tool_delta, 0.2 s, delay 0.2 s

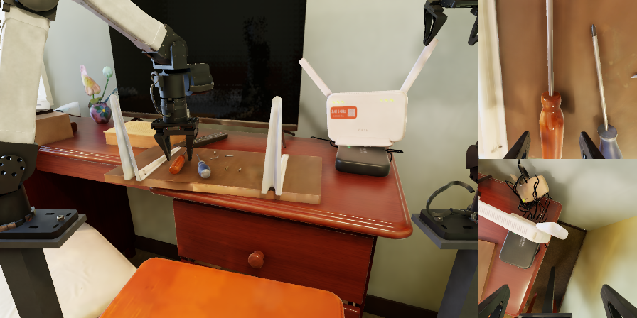R 463 -21 676, 1 89 45, 100 0 -3, 95. L -150 237 664, 1 100 0, 100 -1 -3, 49. Camera 289, 0 35 94, 100 1 0

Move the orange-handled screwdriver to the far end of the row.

R500500500 L499496514501499501501
